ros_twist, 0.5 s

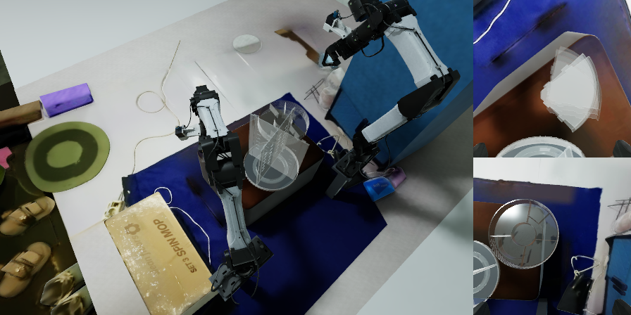R 271 -358 400, 47 -2 -88, -3 -100 1, 95. L 404 121 176, 8 3 -100, 77 -63 4, 95. Camera -99 420 1023, 39 -34 -86, -66 -75 0

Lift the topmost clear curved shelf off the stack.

right_twist: {linear: {x: 0.000, y: 0.000, z: 0.000}, angular: {x: 0.00, y: 0.00, z: 0.00}}
right_gripper: {position: 0.095}
left_twist: {linear: {x: 0.011, y: -0.070, z: -0.077}, angular: {x: -0.03, y: 0.06, z: 0.27}}
left_gripper: {position: 0.095}
